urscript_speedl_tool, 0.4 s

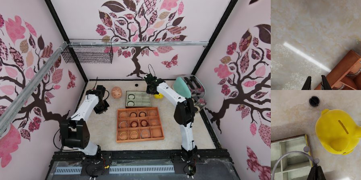R 156 744 599, 13 87 48, 98 -3 -21, 6. L -243 756 411, -4 100 9, 79 -2 61, 16. Camera 883, 0 77 64, 100 0 0

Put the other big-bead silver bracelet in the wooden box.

speedl(in_tool([-0.227, 0.105, -0.095, -0.22, -0.13, 0.05]), a=5) # right
rq_move(255) # right
speedl(in_tool([0.015, -0.019, 0.002, -0.02, -0.03, -0.08]), a=5) # left
rq_move(214) # left
